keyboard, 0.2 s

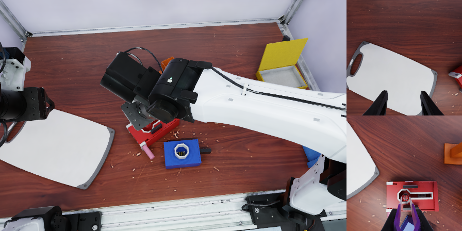R -77 452 245, -30 86 41, 79 -2 61, 24. L -319 420 233, -4 88 47, 100 -1 9, 47. Camera 617, 0 90 44, 100 0 0

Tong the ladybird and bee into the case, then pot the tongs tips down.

R> a1 s1 x4
